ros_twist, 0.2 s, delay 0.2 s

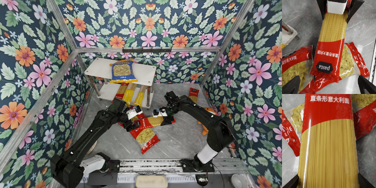R 269 -77 134, -10 51 -85, 99 16 -2, 76. L 227 100 214, 23 -64 -73, -94 -35 1, 92. Camera -108 60 897, 63 0 -78, 0 -100 -1

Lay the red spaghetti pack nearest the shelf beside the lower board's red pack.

right_twist: {linear: {x: 0.006, y: 0.028, z: 0.002}, angular: {x: 0.03, y: 0.01, z: 0.11}}
right_gripper: {position: 0.036}
left_twist: {linear: {x: 0.000, y: -0.006, z: 0.005}, angular: {x: -0.03, y: -0.02, z: -0.02}}
left_gripper: {position: 0.095}
